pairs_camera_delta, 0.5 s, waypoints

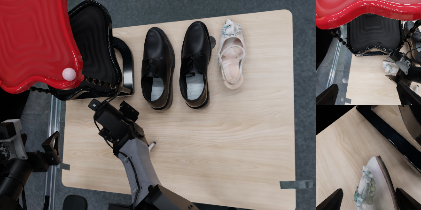R -145 50 918, -35 -12 93, 59 -80 13, 83. L -307 83 700, 10 -63 77, 98 -6 -18, 92. Camera 867, -34 -9 -94

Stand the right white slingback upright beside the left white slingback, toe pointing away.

R: position x=+0 y=+0 z=+0 grip=-77 | L: position x=+0 y=+0 z=+1 rotation rx=-0.1 ry=+0.1 rz=+0.2 grip=+1
